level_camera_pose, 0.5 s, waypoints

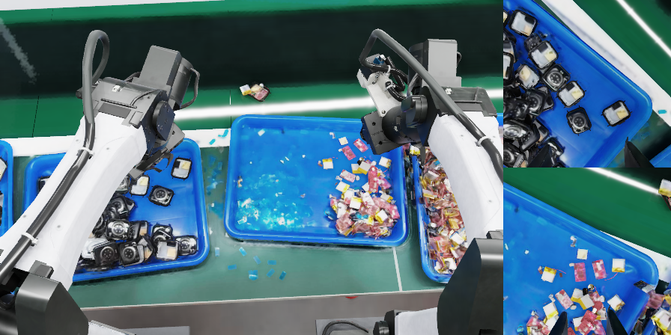R 197 706 361, -20 91 37, 91 4 40, 27. L -190 676 310, -29 93 24, 69 2 72, 52. Camera 828, -2 92 38, 100 2 0
R549676340480591537591504540027 L452669328471593524569502572052

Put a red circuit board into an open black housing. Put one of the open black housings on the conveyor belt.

R544692344477593530586505551027 L463688336468594511521496598052
